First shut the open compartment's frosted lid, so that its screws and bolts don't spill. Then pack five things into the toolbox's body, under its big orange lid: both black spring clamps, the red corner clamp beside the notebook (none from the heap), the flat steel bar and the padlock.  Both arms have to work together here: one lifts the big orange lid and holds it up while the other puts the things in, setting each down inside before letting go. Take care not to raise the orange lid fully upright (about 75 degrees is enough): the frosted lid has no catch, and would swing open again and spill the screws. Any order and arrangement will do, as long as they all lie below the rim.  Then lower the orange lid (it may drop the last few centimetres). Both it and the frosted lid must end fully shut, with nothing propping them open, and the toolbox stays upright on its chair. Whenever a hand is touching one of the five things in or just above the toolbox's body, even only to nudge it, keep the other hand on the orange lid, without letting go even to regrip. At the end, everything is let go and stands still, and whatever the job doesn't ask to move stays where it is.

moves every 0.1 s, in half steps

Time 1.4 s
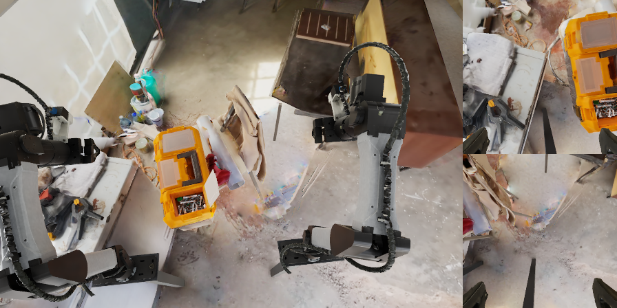C560 R573653361498588548600498508093 L395653345495587549599500510093

R491506495502500501495 L491510491497492496495
R482512491504498502495 L482518482496486495495
R464524479509496505492 L462542460489472490492
R445524472517494506492 L445554440486460488492
R414538458526492511492 L428570418481446484492
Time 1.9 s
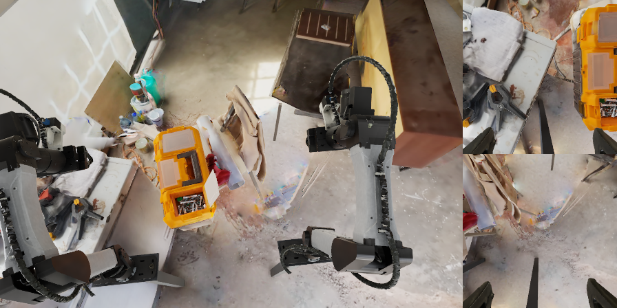C560 R566661356494587548599500513082 L388661339492591541596496526082

R394548452535492516492 L419578409480440483492
R380560449539494520492 L411588402476434481492
R379558455543498522492 L410592404476434481492
R379556464544504525492 L407592405475434483492
R379554469544510527492 L403598405474436484492
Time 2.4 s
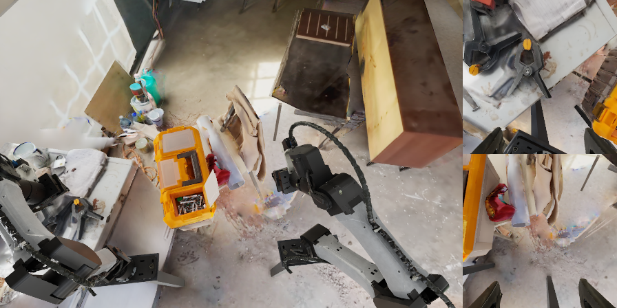C560 R538679339475576559594504534067 L369679319490597522573492568067

R383554473545516530492 L398604405474440484492
R385550474547520536492 L399608403475444487492
R386542477549522541492 L403608405479454489492
R379538478547520544492 L408610408481464493492
R379534478544518545492 L423600418486474493492
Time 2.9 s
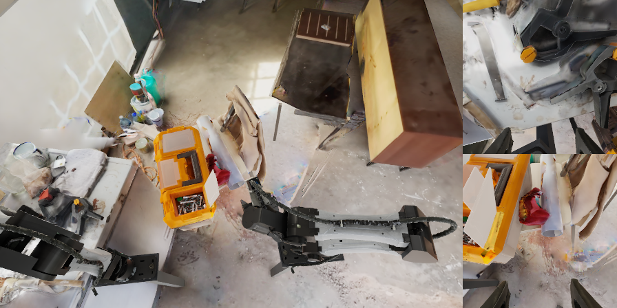C560 R513700327464561571590502544053 L349702300496600505543497590053

R378526475542514549492 L434590428488482494492
R390510477537512551492 L455572443490488493492
R401498478531510550492 L470560453491490491492
R421482486525510547494 L491536470493496492493
R438480490520508540500 L503520481495500493500
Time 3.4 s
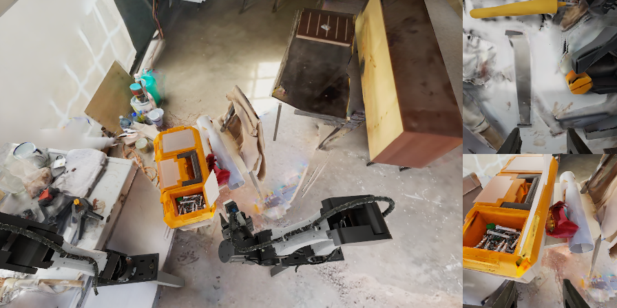C560 R494711320456542579588507546041 L340714291498600501533499594039

R463474497513508531500 L510508489496502495500
R481472502510508521500 L512506490497502494500
R495474504509506514500 L514506489497502494500
R500482504508506506500 L514504489497502494500
R503488504507504504500 L516504490497502494500
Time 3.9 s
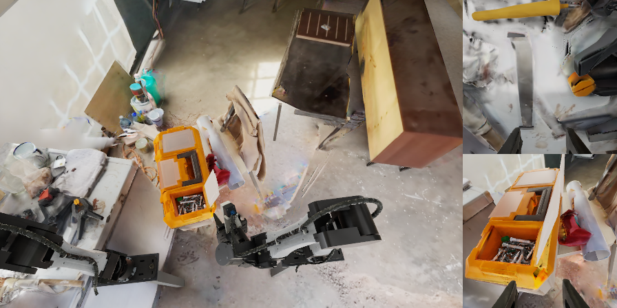C560 R490708320453535581588515545040 L340715290498600501534500594039

R504490505506504501500 L513504493497502494500
R505494503504504500500 L511502497
R505498503 L508500497
L505500498
hold
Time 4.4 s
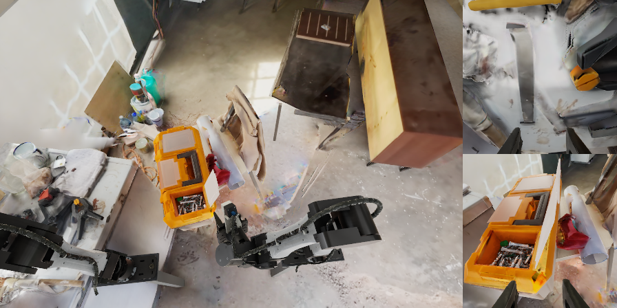C560 R490707320454532583589515544040 L341715289500600499535500594039

hold
hold
hold
R492502520
R484500544
R470500572
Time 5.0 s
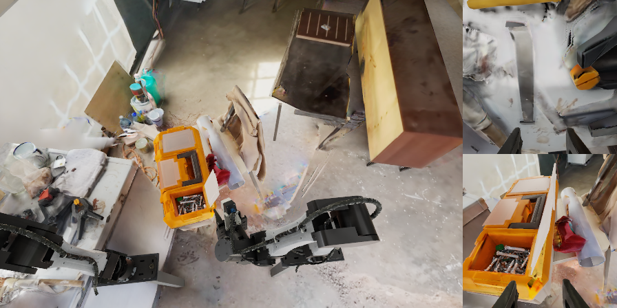C560 R490707325457532584590513541040 L341715289501600499535500594039

R457498588500494500500
R435492561506484488481
R415480530515474476481
R407474501523470465490
R412480491525470456500
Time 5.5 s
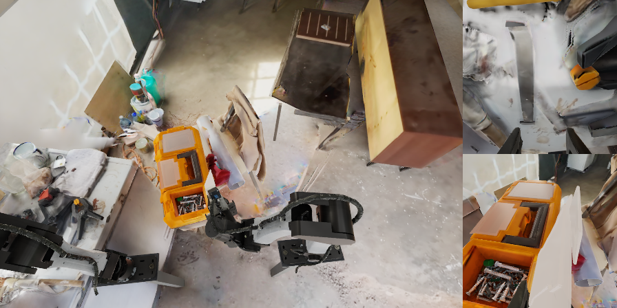C560 R481707335457533584589496546022 L341715289501600499535500594039

R418490485527470453500
R422500480528472449500
R426514478528472445500
R430520479531474444500
R434524484531476444500
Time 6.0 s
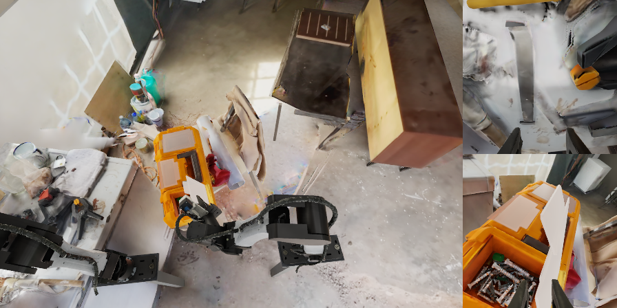C560 R467710332454533583573461556022 L341715289501600499535500594039

R437528488532478447500
R442534490531478449500
R446536490530480450500
R454532492528480458500
R458526494525482465500
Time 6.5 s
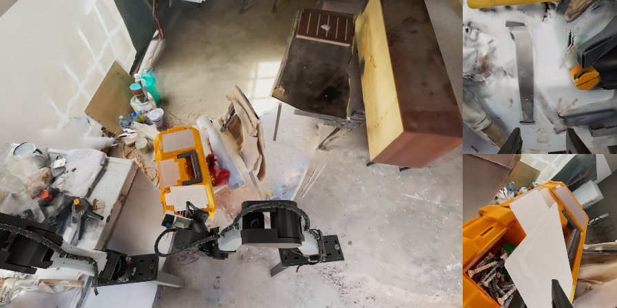C560 R459719330455535582546430554022 L341715289501600499535500594039

R463522488522484471500
R465520484520484474500
R478510459515488485500
R492500437509492496500
R501472437501500512500
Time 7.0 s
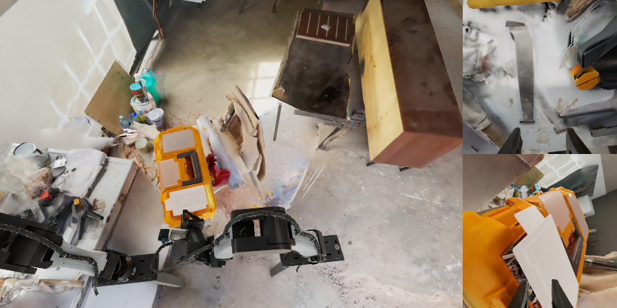C560 R457724323453533582529418550022 L341715289501600499535500594039

R511454449493506519500
R517424502478520534500
R519396541466532548500
R520418583454546550540
R520456605445552546540
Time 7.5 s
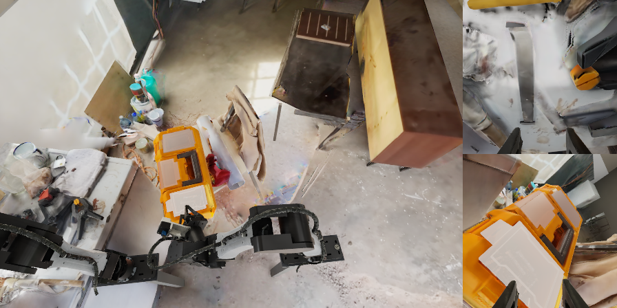C560 R460711325459536584552433553050 L341715289501600499535500594039

R521504612436552537531
R526532610431550530511
R525540603426548529505
R520544600425548531500
R519554593425546527500
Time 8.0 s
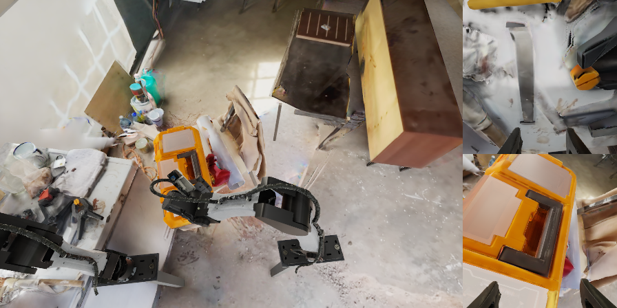C560 R465712351480559578582467547071 L341715289501600499535500594039

R519562586426546525500
R518558570433540521500
R514550555438534520500
R509540534448526518500
R503534524456520516500
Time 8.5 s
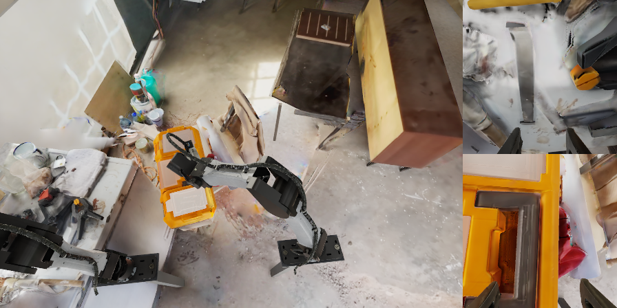C560 R469719368489580559595491530071 L341715289501600499535500594039

R499526506468512510500
R496518495478506507500
R496512491486502506500
R494508495488500505500
R490506497491500504500
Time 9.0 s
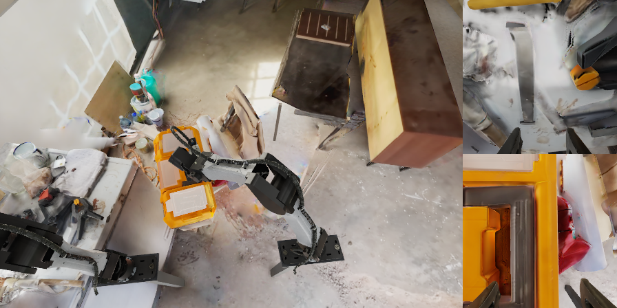C560 R469721368490585552596495527071 L341715289501600499535500594039

R492506498493500505500
R493504501495500504500
R497504501
R498502504
R498502504
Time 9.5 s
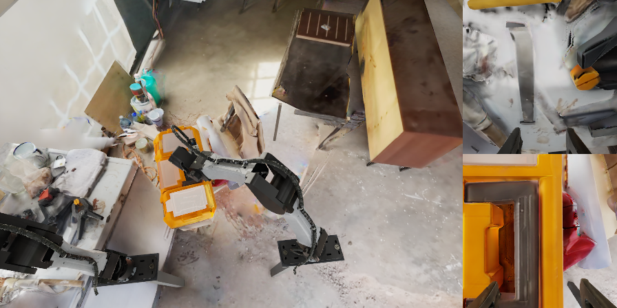C560 R469722367489586550596497527071 L341715289501600499535500594039

hold
R496498503
R496496503
R496496503
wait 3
R496510516 L491508482501500503500
R496524529500502500500 L481516463502498505500
R494538537 L482538466
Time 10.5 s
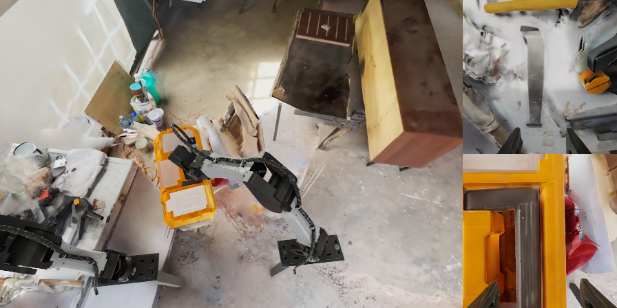C560 R468724370488586550597498525071 L339715286498600500532501595039

R496546538 L488558480500500504500
R495546531 L502576496
R490542528 L508580502499504497500
R488536523 L510570503499504497500
R488532523 L512558502500504496500
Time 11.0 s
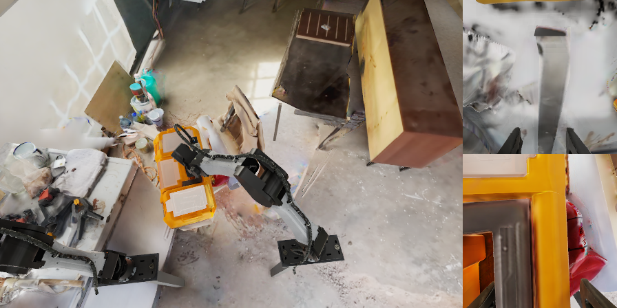C560 R467734376490586550597497524071 L339728284500600500530501595039

R491520513 L512538502
R492508507 L510522503
R495500502 L510512503
R496498500 L512510502
L515510501500504496495
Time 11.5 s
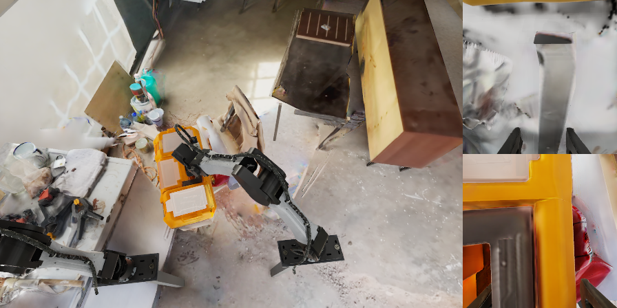C560 R467735378489586550597498524071 L338731284499600500530501595038

L517510502500504496495
L515508501500504496492
L512506502499504497492
L512506502499502497492
L512506502500502496492
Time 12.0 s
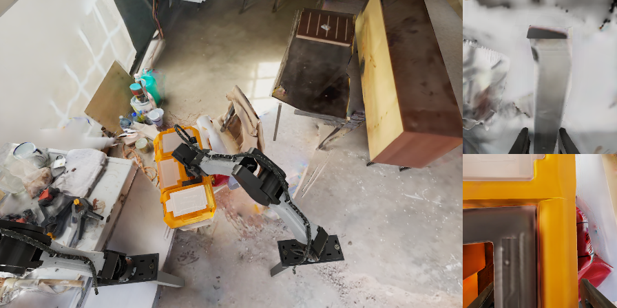C560 R466735378489586550597498526071 L339731283499600499532501595025

L512506502500502496492
L511506501500500496492
L511506501500500496492
L511506501500500496495
L511506501500500496495
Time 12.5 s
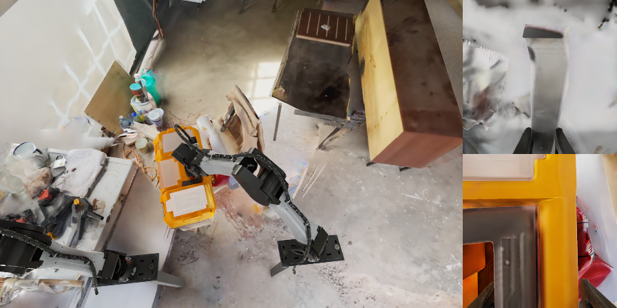C560 R466735378489586550597498526071 L339731283499600499532501595021

L511506501500500496506
L511506501
L511506501
L511506501
L511506501
L511506501
L511506501
L511506501
R502500501500502500460 L522484500500500491500
R501498503500500500460 L535462498498500486500
R501498503500500500460 L538416500499500484500
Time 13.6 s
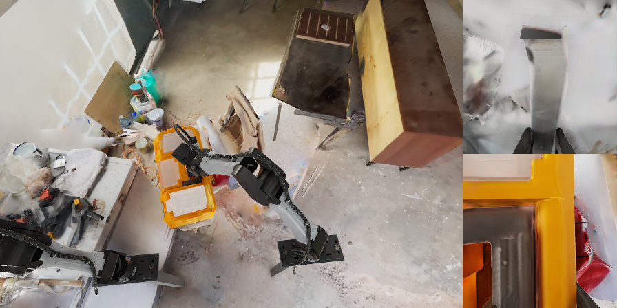C560 R467735378489586550597497526052 L342730283503600499532500595021

R497498501500500500460 L531370500500500487500
R499498502500500504460 L528342524504506497500
R499496502499500506460 L539340547507512504500
R499494502497500514490 L587394581510522498500
R499492502494500520490 L616446603513526493500
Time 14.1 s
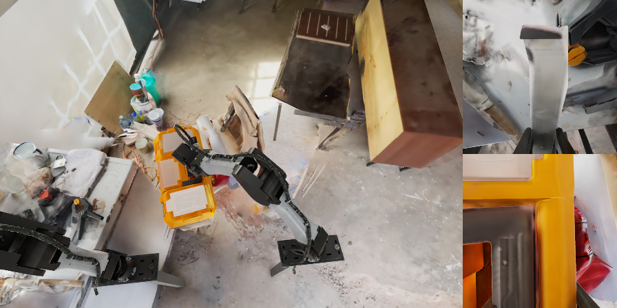C560 R467735378488586550597499526052 L348708292502600500543499591021

R501490503492500529490 L638482612514526487500
R504488502490498537490 L643496610515524485500
R504486502487498547490 L636494611515522488500
R505484503484498553490 L631492613517522489500
R505484503482498556490 L629492616517522489500
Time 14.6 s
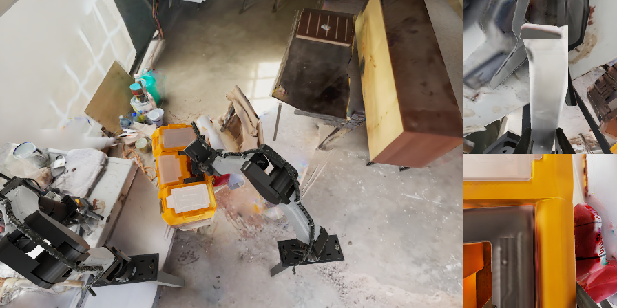C560 R467733378467583545594524525052 L377709314512599504566489575021

R508484502481498558490 L628494618519520490500
R508484502482496561490 L626494622519522490500
R510484503481496562490 L625494623521522490500
R512484504480496564490 L624496625520522488500
R512486504479498566490 L624496630519524485500
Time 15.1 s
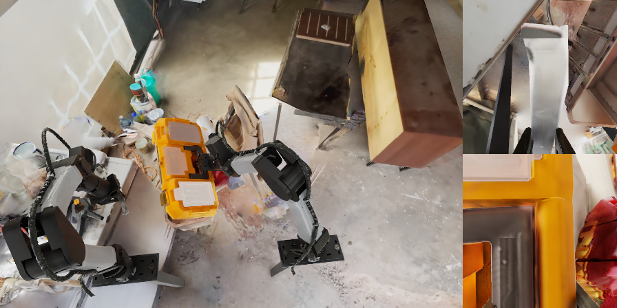C560 R468731378437569537578559522052 L405712335521598504582480553021

R514486503480498564490 L623490638521524486500
R513488505481498562490 L627486642525526486500
R514490503481498558490 L627496642525524486500
R513490505482498556490 L628506640525524486500
R513492505483500550490 L614538624523516487500
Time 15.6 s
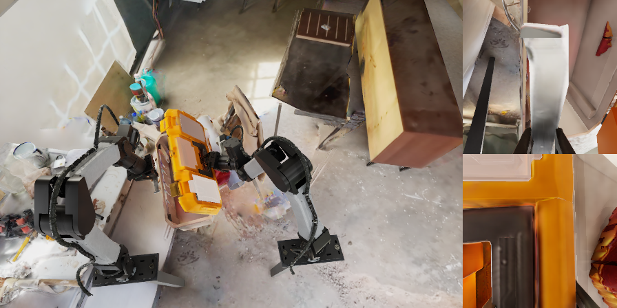C560 R470729379416546530552584516052 L431717357528596505591472531021

R513494505485500546490 L601562609522510489500
R512494504487500538490 L579592582517500493500
R510494503487500534490 L564608567514496498500
R507496504489500526490 L549616553509492509500
R507496504492502520490 L536622539504492522500
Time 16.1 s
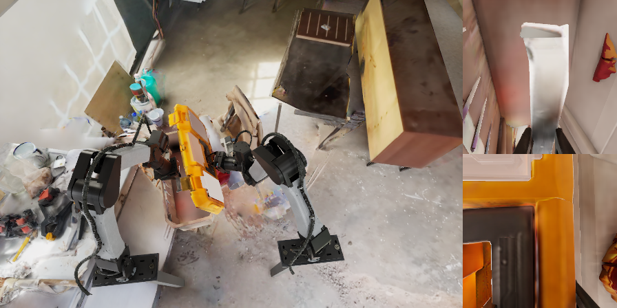C560 R472728379408529527533594512052 L445741365528596504593472526021

R505496503493502514490 L528620537501492532500
R504498502494502508490 L526612541501492537500
R503498504495502506490 L523590550507494531500
R503498504495504504490 L521574551508494524500
R503498504495504504490 L511562544510494516500
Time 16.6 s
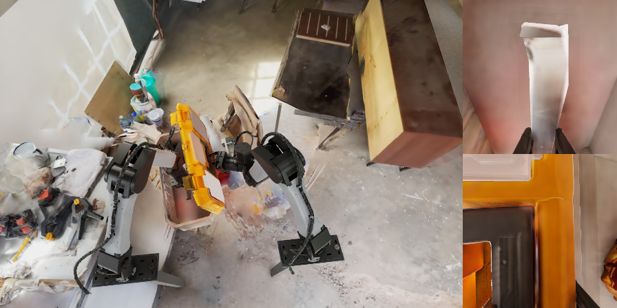C560 R472728379407527527530595511052 L451765366510599498596491525021

R503498504495504504490 L507558539508494511500
R502498501495502504490 L501552528508494506500
L502548521506496505500
L502526521507496504500
L505510525508496502500
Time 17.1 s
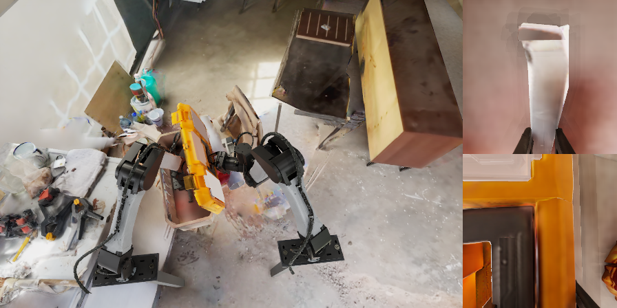C560 R472728379407525527529595511052 L451774366506600497597494526021

L502506521506496501500
L502506521505496503500
L503506520505496503500
L503506520506496501500
L502506517506496501500
L502506517
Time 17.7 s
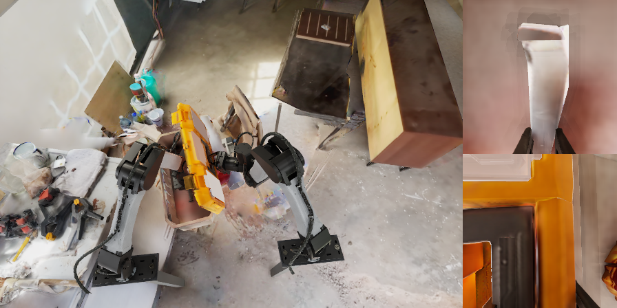C560 R472728379407525527529595511052 L451774367506600498596495527021

L502506517
L501506516504498500518
L502506514504500500518
L499506511504500502512
L495508504
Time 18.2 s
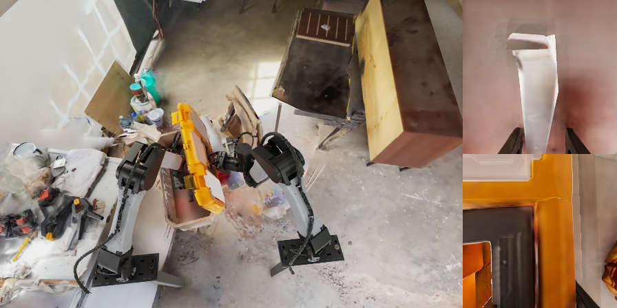C560 R472728379407525527529595510052 L452774368507600499596493527038

L494508503
L494508503
L494482499
L495458493497500501500
L493414492500502491500
L493372492504504479500
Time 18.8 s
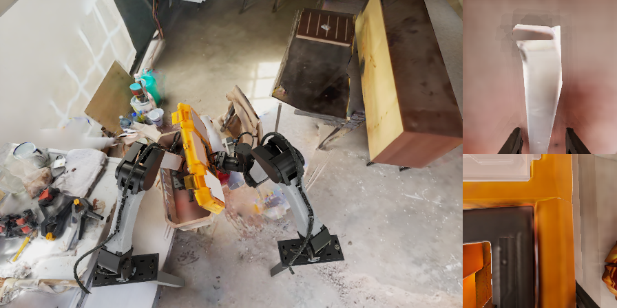C560 R472728379407525528529595510052 L451772366507600498596493527038

L489326487507504465500
L481302493511504452500
L465302477506502458500
L454310458499504468500
L441320454496500482500
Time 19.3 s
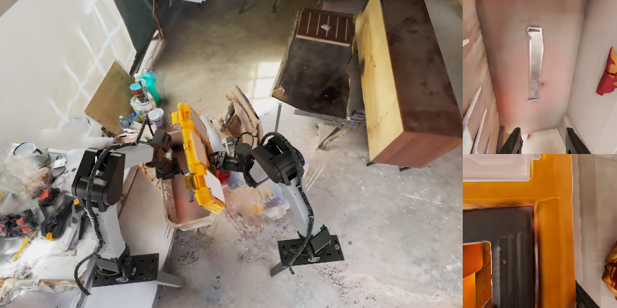C560 R472728379407525528529595510052 L443738367526596507592473528038

L428324452494494495500
L393352472498472508512
L366374494504452518512
L343414504507436526507
L334442507509426531500
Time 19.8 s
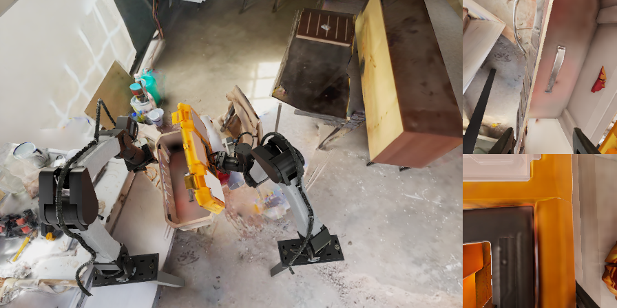C560 R472728379407525528529595510052 L419717368517597516584478550050

L335456509508422533500
L336456512510420537500
L334452516512418538500
L332450519514418539500
L331456518514418539500
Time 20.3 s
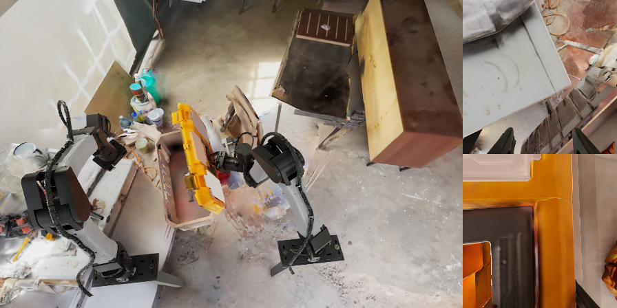C560 R472728379407525528529595510052 L388713370486597519553491584050

L330466516511418540500
L331472509509416539500
L332470508509416539500
L334472509509418539500
L337476506509418539500
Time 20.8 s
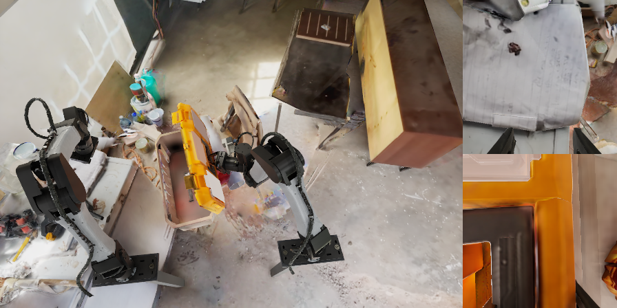C560 R472728379407525528529595510052 L356712376458590510507492599050

L356490500507426535500
L373504493504434531500
L402508490501448523500
L421508491500460518500
L452494489498474512500
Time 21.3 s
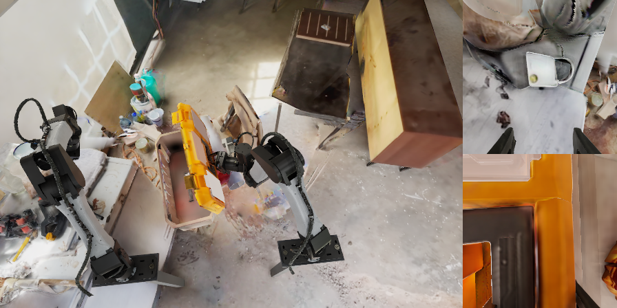C560 R472728379407525528529595510052 L334718379444583496474487596050

L474482484498486508500
L490476481497492505500
L491474482497494505500
L491474482495496504500
L493476483495496504500
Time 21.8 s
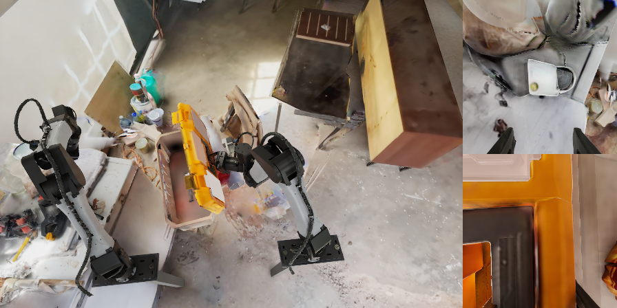C560 R472728379407525528529595510052 L333718379443582493471488595050

L493476487
L493476492
L495480497
L498484499
L499486502
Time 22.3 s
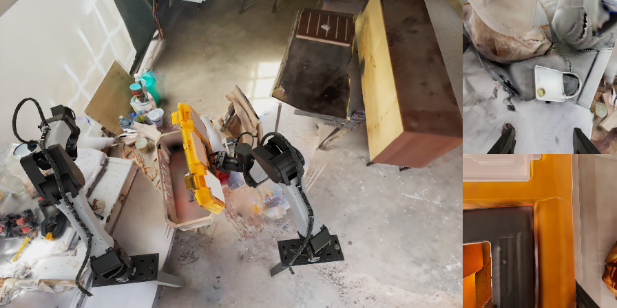C560 R472728379407525528529595510052 L332717377442581490470490595050

L500486504
L500486504
L500488504
L501492503
hold
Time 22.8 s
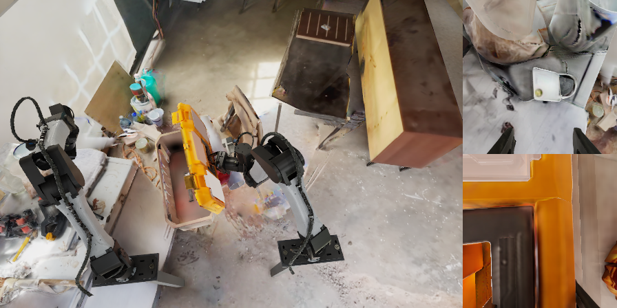C560 R472728379407525528529595510052 L332715377441581492470488595050

hold
L502504501
L502504501
L502504501
hold
hold
L502504501
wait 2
L487518504501494498500
L473532509501488498500
L460548511503488499500
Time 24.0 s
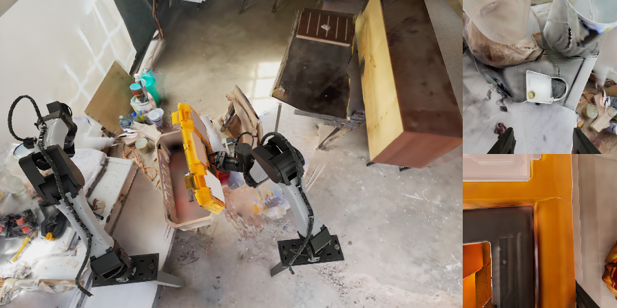C560 R472728379407525528529595510052 L329713380440580494468483593050

L453578503496490498500
L457598487491494495500
L458596490493498496500
L464580491495500497500
L473572491493502496500
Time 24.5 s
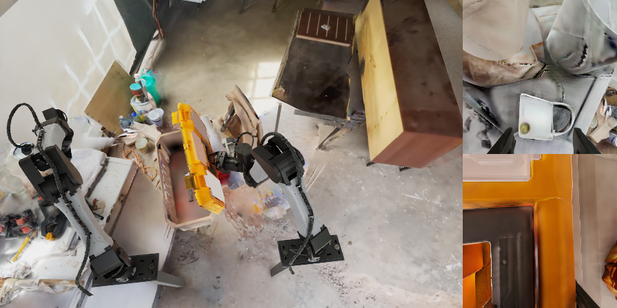C560 R472728379407525528529595510052 L321722378440580491463483591050

L487566491492502494500
L497562492490504493500
L502556492490504493500
L504550493490504493500
L504550493490502493500
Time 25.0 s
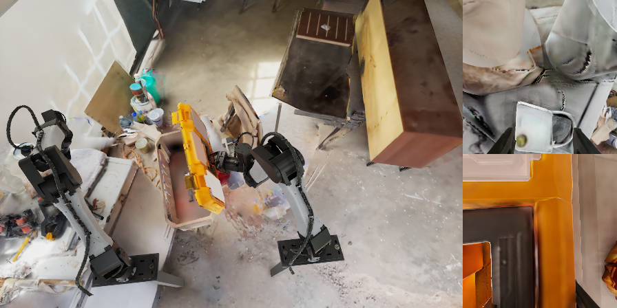C560 R472728379407525528529595510052 L320724378440580490463484592050

L505550491490502493500
L504544493492502494500
L502524496496502495500
L500506500
hold
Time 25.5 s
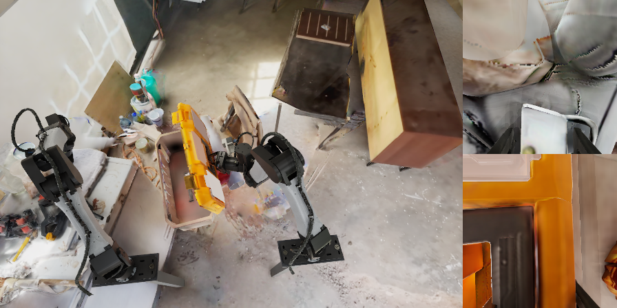C560 R472728379407525528529595510052 L320729377442581487464488593050

hold
L502502501501500498494
L502502501501500498494
L502502501501500498488
L502502501501500498488
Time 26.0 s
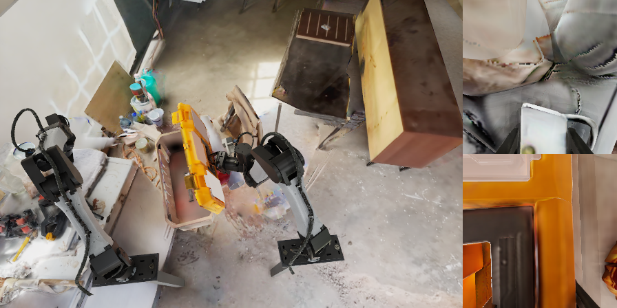C560 R472728379407525528529595510052 L320730377443581488464489593039

L502502501501500498488
L500500500502500501488
L500500500502500501494
L500500500500500500494
L500500500500500500494
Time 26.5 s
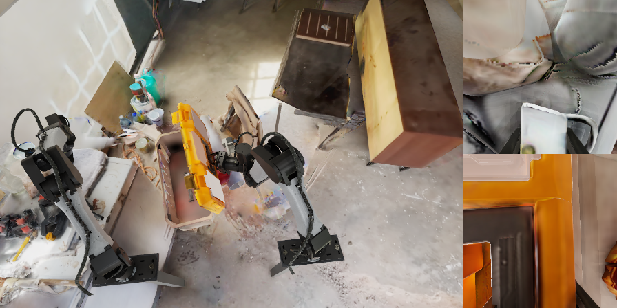C560 R472728379407525528529595510052 L320730377443581488464488593036

L500500500500500500504
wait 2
L506480492496500498500
L511458483492500494500
L507408495497502496500
L503356506500506500500
L541340530512530508500
L585348544519552512500
